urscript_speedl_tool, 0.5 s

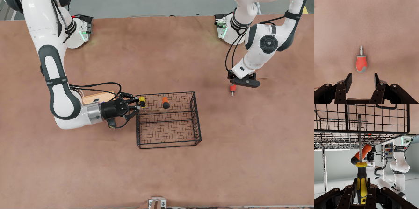R -81 784 309, 96 8 27, -27 -2 96, 24. L 421 957 502, 1 100 8, -98 -1 20, 52. Camera 1040, -2 93 36, 100 2 0

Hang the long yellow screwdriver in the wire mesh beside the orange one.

speedl(in_tool([0.026, 0.000, 0.001, 0.00, 0.00, 0.00]), a=5) # right
rq_move(255) # right
speedl(in_tool([0.001, 0.000, 0.000, 0.00, 0.00, 0.00]), a=5) # left
rq_move(106) # left
